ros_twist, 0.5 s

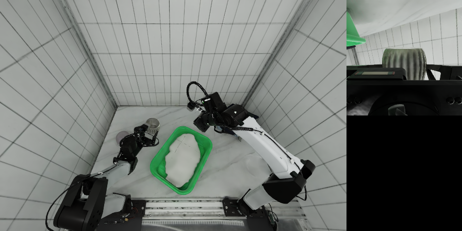R 348 -70 287, 52 31 -79, -71 67 -21, 34. L 375 198 175, 90 -41 -13, 43 89 16, 92. Camera -52 58 800, 65 0 -76, 0 -100 0

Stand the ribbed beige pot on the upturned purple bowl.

right_twist: {linear: {x: 0.000, y: 0.001, z: 0.001}, angular: {x: 0.00, y: 0.01, z: 0.00}}
right_gripper: {position: 0.034}
left_twist: {linear: {x: -0.001, y: 0.119, z: -0.014}, angular: {x: -0.11, y: 0.06, z: 0.18}}
left_gripper: {position: 0.051}
